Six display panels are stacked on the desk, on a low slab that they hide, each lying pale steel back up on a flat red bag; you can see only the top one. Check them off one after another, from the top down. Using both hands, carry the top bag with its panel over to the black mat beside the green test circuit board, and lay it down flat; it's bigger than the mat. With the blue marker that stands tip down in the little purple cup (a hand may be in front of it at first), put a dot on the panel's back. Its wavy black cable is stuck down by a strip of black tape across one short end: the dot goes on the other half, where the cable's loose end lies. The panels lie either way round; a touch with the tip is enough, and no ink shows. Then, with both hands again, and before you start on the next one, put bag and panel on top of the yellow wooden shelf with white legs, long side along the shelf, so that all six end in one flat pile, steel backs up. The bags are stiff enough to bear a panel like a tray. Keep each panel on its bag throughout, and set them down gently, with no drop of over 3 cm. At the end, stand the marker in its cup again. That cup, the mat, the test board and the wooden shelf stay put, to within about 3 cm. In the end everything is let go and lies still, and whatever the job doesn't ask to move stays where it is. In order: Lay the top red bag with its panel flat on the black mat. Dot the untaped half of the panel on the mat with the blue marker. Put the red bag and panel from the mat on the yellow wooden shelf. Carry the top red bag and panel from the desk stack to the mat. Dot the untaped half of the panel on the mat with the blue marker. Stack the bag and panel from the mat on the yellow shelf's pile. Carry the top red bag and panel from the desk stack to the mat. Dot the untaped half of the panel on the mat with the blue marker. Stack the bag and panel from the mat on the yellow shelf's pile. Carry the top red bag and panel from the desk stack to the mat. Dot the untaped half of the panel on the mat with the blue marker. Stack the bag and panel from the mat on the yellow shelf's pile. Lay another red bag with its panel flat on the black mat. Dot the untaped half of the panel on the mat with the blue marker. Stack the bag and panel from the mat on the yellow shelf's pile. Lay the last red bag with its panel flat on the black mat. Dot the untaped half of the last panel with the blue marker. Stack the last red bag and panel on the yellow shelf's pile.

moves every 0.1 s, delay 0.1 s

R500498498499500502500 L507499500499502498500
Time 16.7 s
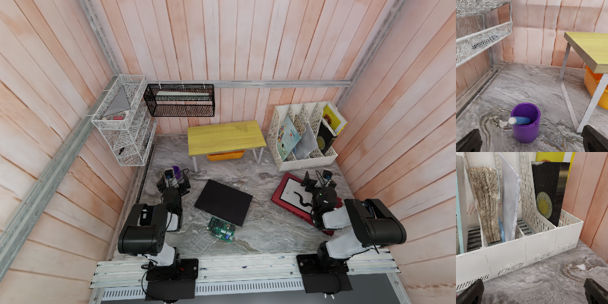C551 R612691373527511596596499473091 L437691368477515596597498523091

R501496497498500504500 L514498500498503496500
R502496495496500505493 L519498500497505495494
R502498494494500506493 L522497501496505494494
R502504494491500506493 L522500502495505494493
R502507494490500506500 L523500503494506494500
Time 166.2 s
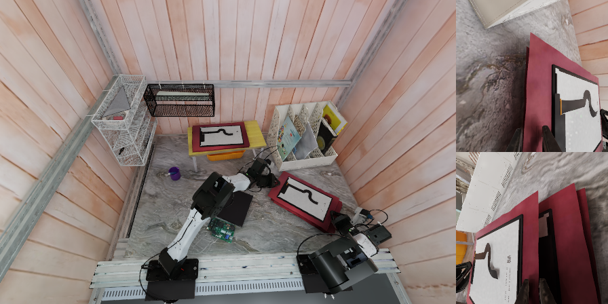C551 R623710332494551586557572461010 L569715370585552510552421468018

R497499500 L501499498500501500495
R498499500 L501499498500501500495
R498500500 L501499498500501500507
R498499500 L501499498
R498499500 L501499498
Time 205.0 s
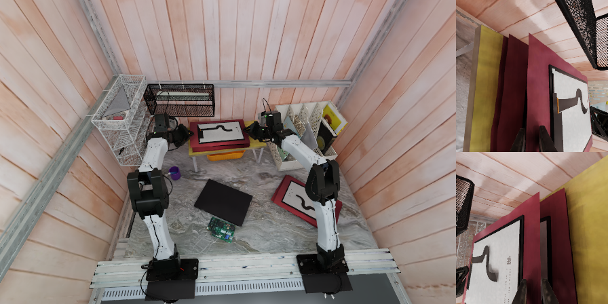C551 R523673427434548557562578506014 L457670416554554565561422515013

R505506510 L507514514504503498500
R505500506502501500514 L506509510505504498514
R505495506503502501512 L506504510506504498513
R504495506503502501507 L506503509505503498508
R504494506503502501500 L506504508504503498500
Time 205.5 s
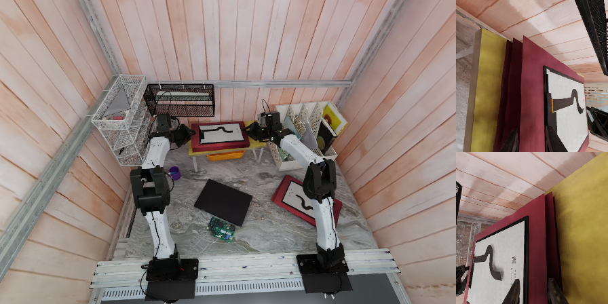C551 R523676428434549556562578505026 L458673417554554564561422515025

R504493506503502501500 L505505508504503498500
R504493506503502501500 L505505508504504498500
R508493505503501501500 L500504506504504498500
R513493504503499501500 L494502502504505498500
R518494504 L486498499503504498500
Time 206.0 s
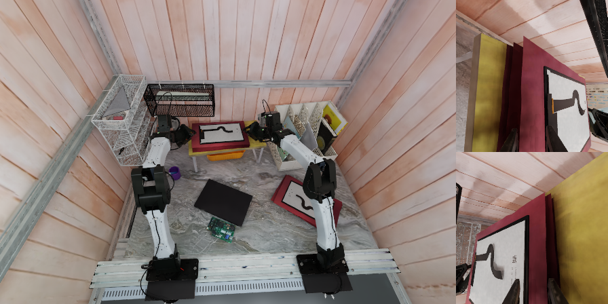C551 R524676429434548557562578506026 L458675419555553565561422512026

R524494504501500500500 L480497498502503498500
R524488495 L480491490
R523481485 L486484482
R517473470500501499500 L498479469500502499500
R514463462501501499500 L505473457500504499500
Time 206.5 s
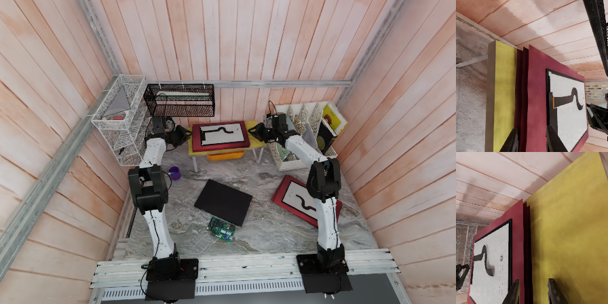C551 R532678427435550556563578503025 L454675416557552563560421511026

R511463467 L505469461502503500500
R512470467501502498500 L507472461504504500500
R514481463498503496500 L509482458503505500500
R513491466497503496500 L509491462501505499500
R514491463496503495500 L510489462502505500500
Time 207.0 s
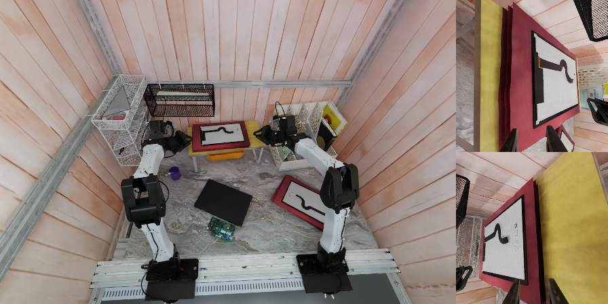C551 R537671414436552557564577501025 L458670400560552561561421508026

R514490459496503495500 L511487460503505500500
R514492457495502495500 L512487458503505500500
R515491455495502495505 L514486459503505499505
R516493455495502494505 L517488460503505499505
R518497451493502494500 L519492458501505499500
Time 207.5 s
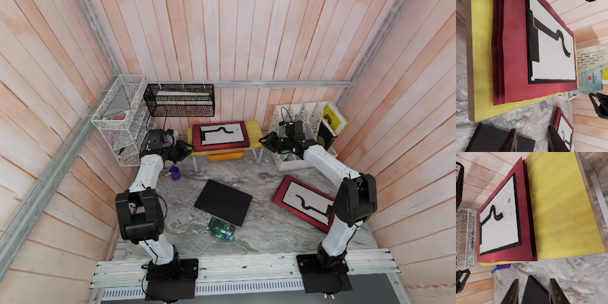C551 R543669400440557555567574497030 L462669386563552558561421505030

R514498462494501494500 L514492469501504499500
R517500463494501494500 L518494474501504499500
R521504462493501493500 L522499474500504499500
R527509455491501492500 L528503470498504499500
R523504464493501494500 L520499477
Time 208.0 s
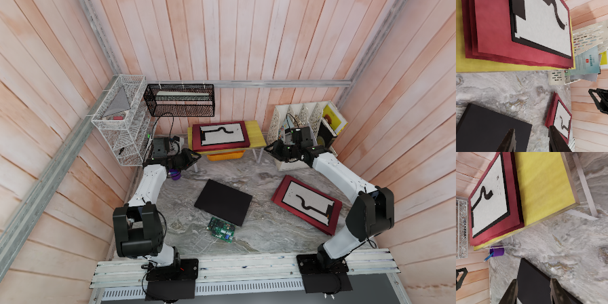C551 R548670386443564551571570493030 L472671375567552552561420502030

R528505467493502494507 L521498485500501500500
R533510468492502493507 L525502489500501501500
R538514463490502492500 L532507489499502501500
R530510469492501493500 L524504491
R529510469492501493500 L523502496501500500500
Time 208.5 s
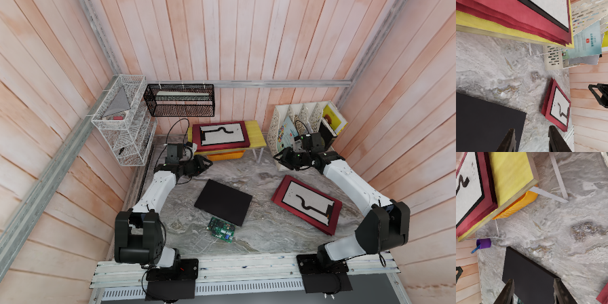C551 R560672377449571549575564486036 L485674369571554545561421498030

R531512469491500493500 L526502500502501500500
R538516465490501492500 L534505500502502500500
R530512470491501494500 L527505501
R528512468491500494507 L526511502500500500500
R530512467491500494507 L528513503499501500500
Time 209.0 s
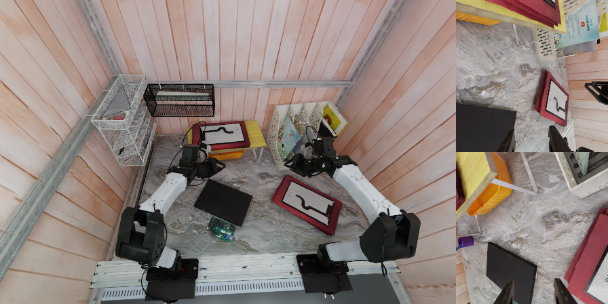C551 R572676370455577545580557481039 L498675368574552542560421491030

R536515464490501493500 L534515503499502500500
R528512468491500495500 L528512503
R526511467490499495500 L527509505500501500500
R529513466490499494500 L530506506502501500500
R534515462488500494500 L536506507502502500500
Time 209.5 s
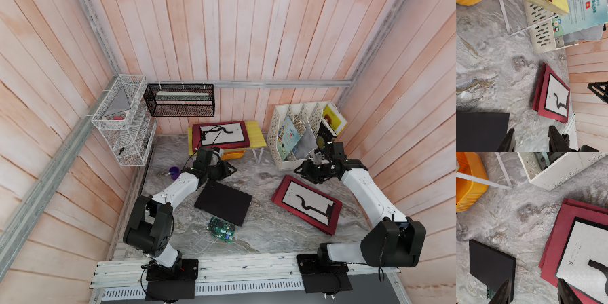C551 R585681363462583541583550475042 L511682367577553536560421488030

R526512466490500495500 L531502506
R525512465489499495507 L530499509503501499500
R527513463489499494507 L531499509503501498500
R534515460488501493500 L538502510502502498500
R526512464489500494500 L531502507
